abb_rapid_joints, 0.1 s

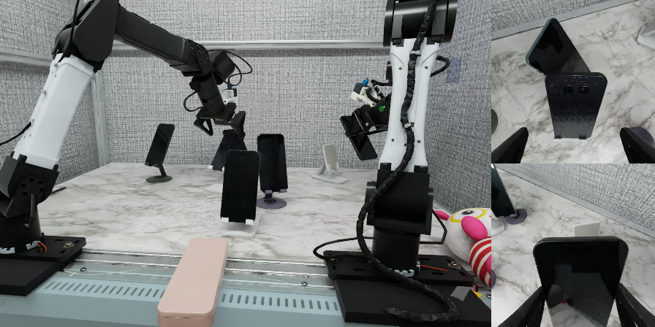R joints -21 105 81 -31 -41 -41, 463 -361 174, 64 46 -62, 57 -82 -2, 72. L joints -34 117 103 -40 -8 -11, 452 24 167, 55 -21 -81, -35 -94 0, 98. Camera -438 -124 276, 97 10 -22, 10 -100 0
T_ROB_R: MoveAbsJ [-20.5,105.3,81.0,-30.7,-40.9,-41.4], vmax, fine, tool0;
T_ROB_R: g_MoveTo 72.3;
T_ROB_L: MoveAbsJ [-34.3,117.1,102.7,-40.3,-7.9,-11.2], vmax, fine, tool0;
T_ROB_L: g_MoveTo 97.9;

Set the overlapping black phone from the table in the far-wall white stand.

T_ROB_R: MoveAbsJ [-20.5,106.6,80.8,-24.6,-44.4,-39.3], vmax, fine, tool0;
T_ROB_R: g_MoveTo 62.3;
T_ROB_L: g_MoveTo 98.4;
